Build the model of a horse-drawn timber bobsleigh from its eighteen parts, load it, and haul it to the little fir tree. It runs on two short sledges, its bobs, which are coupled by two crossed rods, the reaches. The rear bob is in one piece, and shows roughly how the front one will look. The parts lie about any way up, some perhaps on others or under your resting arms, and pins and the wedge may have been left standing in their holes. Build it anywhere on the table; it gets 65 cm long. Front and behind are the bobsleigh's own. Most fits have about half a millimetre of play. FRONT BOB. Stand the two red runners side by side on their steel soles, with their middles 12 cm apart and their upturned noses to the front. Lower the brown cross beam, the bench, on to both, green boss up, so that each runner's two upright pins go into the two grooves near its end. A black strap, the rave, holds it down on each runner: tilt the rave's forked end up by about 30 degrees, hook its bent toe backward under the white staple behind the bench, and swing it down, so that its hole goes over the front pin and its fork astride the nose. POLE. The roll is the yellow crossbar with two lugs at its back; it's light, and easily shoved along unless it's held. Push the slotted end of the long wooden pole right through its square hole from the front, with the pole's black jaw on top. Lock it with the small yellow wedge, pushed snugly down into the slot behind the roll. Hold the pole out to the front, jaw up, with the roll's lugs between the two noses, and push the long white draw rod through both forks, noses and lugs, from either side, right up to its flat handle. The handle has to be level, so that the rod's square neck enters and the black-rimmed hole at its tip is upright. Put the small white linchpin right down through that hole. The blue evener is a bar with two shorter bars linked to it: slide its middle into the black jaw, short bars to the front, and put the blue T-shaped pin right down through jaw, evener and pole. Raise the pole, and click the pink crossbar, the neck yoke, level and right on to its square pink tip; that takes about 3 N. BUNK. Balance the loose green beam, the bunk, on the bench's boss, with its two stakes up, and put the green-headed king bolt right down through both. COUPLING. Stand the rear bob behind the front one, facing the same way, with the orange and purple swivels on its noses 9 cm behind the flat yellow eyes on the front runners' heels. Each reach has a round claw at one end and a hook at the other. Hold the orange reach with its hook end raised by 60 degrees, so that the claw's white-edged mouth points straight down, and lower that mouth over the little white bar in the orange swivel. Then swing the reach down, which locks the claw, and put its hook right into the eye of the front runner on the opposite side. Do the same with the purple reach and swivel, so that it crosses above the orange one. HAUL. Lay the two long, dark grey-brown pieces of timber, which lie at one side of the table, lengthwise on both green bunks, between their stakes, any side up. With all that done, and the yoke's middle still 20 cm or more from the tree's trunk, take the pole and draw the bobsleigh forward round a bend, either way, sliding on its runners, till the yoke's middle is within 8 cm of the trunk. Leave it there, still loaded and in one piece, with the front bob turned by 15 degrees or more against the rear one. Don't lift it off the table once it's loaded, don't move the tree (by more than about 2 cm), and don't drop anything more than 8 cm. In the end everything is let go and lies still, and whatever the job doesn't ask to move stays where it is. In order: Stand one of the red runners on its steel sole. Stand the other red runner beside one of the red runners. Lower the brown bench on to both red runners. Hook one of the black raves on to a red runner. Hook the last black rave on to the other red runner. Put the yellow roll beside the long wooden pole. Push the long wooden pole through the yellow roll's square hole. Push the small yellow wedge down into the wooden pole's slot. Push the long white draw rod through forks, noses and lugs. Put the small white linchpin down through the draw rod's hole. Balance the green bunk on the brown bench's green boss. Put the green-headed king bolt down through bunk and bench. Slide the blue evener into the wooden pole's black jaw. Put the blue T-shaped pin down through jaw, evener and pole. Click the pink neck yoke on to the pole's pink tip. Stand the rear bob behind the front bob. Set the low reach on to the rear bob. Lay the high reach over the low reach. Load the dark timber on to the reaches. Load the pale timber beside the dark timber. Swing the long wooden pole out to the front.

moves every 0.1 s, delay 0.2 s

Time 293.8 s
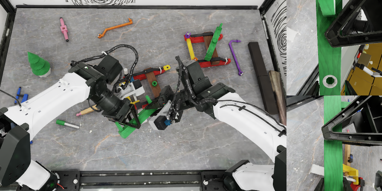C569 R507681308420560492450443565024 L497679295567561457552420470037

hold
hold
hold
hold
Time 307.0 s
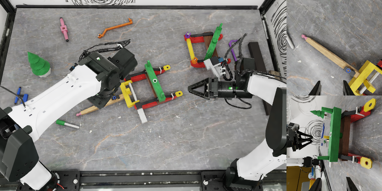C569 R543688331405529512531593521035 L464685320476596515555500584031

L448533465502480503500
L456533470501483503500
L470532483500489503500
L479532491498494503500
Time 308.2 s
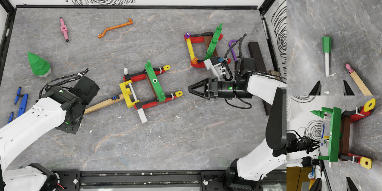C569 R543688331405529512531593521035 L439700304471595511526497597031

L498502498
hold
hold
hold
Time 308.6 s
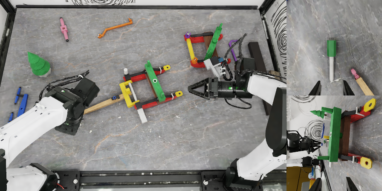C569 R543688331405529512531593521035 L438702303468595508526501597031

L500509501501501499500
L499517503504501498500
L497524504503501498500
L496525507503501498500
L497520509503500498500
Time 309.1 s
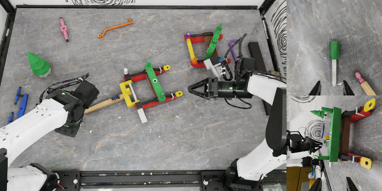C569 R543688331405529512531593521035 L437705302468594507526501597031

L498517508503500498500
L500509508503501498500
L501504507503501498500
L502500507503501499492
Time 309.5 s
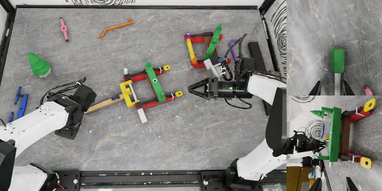C569 R543688331405529512531593521035 L434712302468594507526502597031

L502500505502500499492
L502499504502500499495
L501499503
L501499503
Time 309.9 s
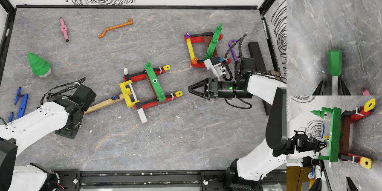C569 R543688331405529512531593521035 L434713303469595508526500596023

L501499503
L501499503501500499495
L501499503501500499495
L501500503
L502500502
L502499502
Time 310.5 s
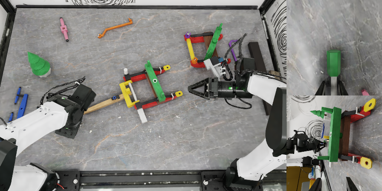C569 R543688331405529512531593521035 L434713303469595509527500596019

L502500502
L501500502501500499482
L502500502501500499482
L501500500500500500494
L501500498500500500494
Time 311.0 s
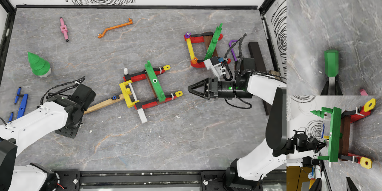C569 R543688331405529512531593521035 L435713304469595510527499596008

L500500498499500500494
L500500498
L500500498
L500500498
L500500498
L500500498
L500500498
L500500498
hold
L500500498
L499500498
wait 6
R492494496495496496500 L503488500499502499494
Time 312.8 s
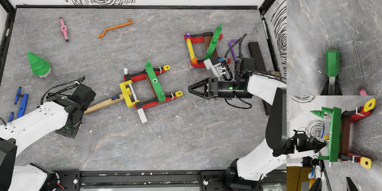C569 R543688331405529512531593521035 L435713304469595510527499596007

R484489492490492491500 L505477501499504497494
R472471488489486485500 L526471512502516489494
R461458481489481481500 L544471522505527482494
R459445470491479479500 L557477524507536478494
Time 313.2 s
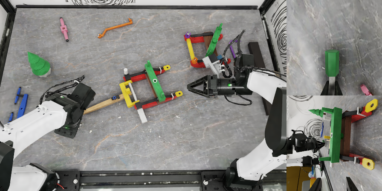C569 R541686332406534507534592520035 L436709303472595508528500596007

R462438461493479478500 L564481525509541477494
R470445456495483480500 L567479526513543476494
R477455456496486483500 L571474529517545475494
R484479462495491487500 L573468530521545474494
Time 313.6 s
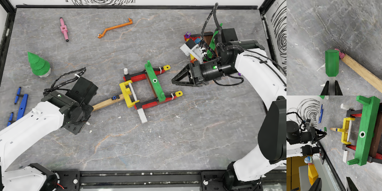C569 R526668328414550486545585529035 L449704307494599516555490583007

R487497469495495491500 L574463529524546474494
R493504479496498494500 L573460526527546474494
R498504486497500496500 L572457523529545474494
R500500492 L570454520532544475494
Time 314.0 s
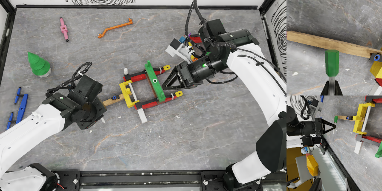C569 R519661319422558476550580532035 L466699311523595522579469552007

R501499493 L568451517535544475494
R501498493 L566449512538544474494
R501498493 L564448507540545473494
R500498494 L560448500542544473494
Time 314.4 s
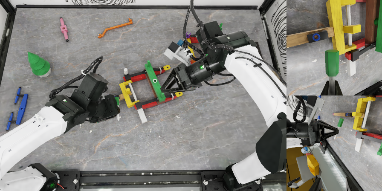C569 R519662318423559475552580530035 L483692313550583524584446509007

R499499496 L557447495543543474494
R500500497 L549449492541538475494
R500501499 L543450492539533476494
L533457494532526479494
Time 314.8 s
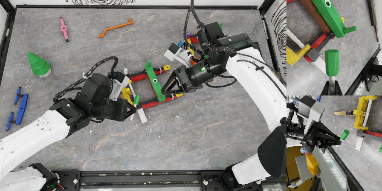C569 R519661317424560475552579531035 L497684310573565519567436462007

L526461496528520482494
L520467500522514485494
L515473501517509488494
L512476503514506489494
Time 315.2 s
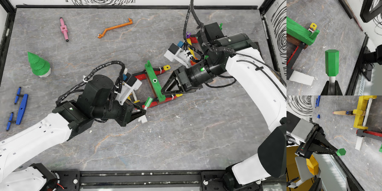C569 R519661317424560475552579531035 L504679307584552513547440436007

L511478504512505490494
L510478504511504490494
L510478504511504490494
L509480505510503491494
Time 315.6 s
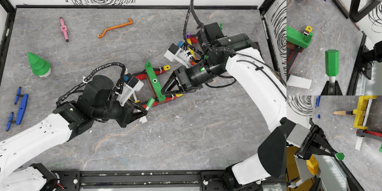C569 R519661317424560475552579531035 L505677307586550512543441432007

L508482505508502493494
L507484505507501494494
L505487504505500495494
L503490504504500497494
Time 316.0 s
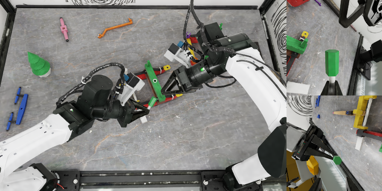C569 R519661317424560475552579531035 L506675307588545512539443428007

L501494503
L500497501
L500497501
L500498501
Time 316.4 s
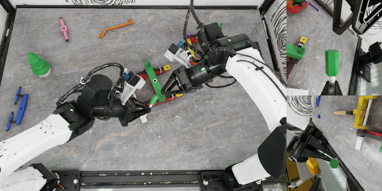C569 R519661317424560475552579531035 L507673308590542513537444425007

hold
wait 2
R493505499502499499500
R485511498504498497500
R480515496504497497500
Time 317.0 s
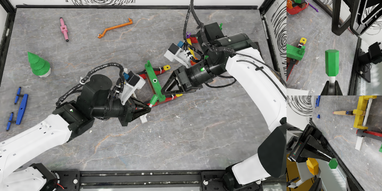C569 R519661317424560475552579531035 L507672308590542513536445425007

R479516496504498498500
R483514499503500499500
R487512501
R491506504503502500500
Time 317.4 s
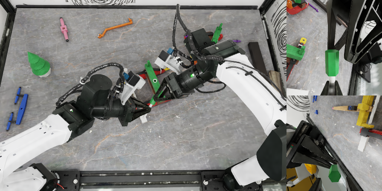C569 R513666312427562472553578533035 L507672308590541513536445425007

R495502506503502500500
R498499506503501500494
R499498505503501500494
R499498504
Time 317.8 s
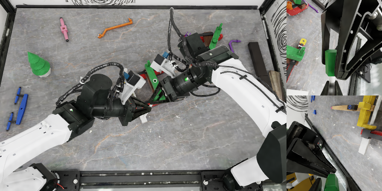C569 R510668312427563472554577533034 L507672308590541513536445425007

R499498504
R499498504
R499499503
R499499502501500500494
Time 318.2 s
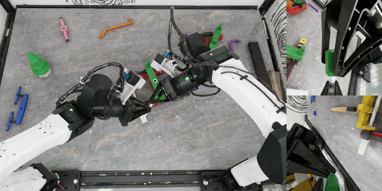C569 R510668312427563474554577534030 L507672308590542513536445425007

R499499501501500501494
hold
hold
hold
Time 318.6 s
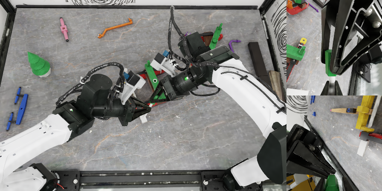C569 R510668313427563474554577534025 L507672308590542513537445425007

hold
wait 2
R500500499499499500484
R500500499499499500484
R501501500499500499491
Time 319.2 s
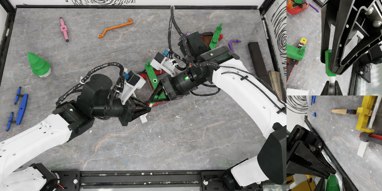C569 R510668313427563475554577535021 L507672308590542513537445425007

R501501500499500499492
R501501500499500499492
hold
hold
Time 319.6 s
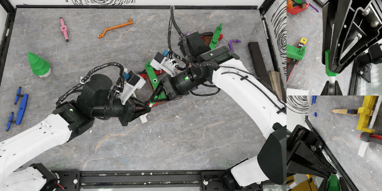C569 R510668313426563475554577535017 L507672308590542513537445425007

hold
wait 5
L500501499500500500514
L500501500500500500512
L500501500499500500510
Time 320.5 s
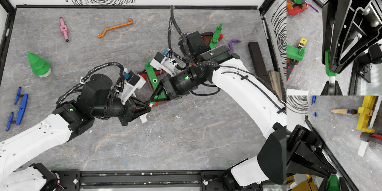C569 R510668313427563475554577535017 L507672308590542513537445425008

hold
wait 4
R501505508508499497490 L488497498497499500500
R503510515515498493490 L477493497495498501500
R504513526525496487490 L469495498486492501500
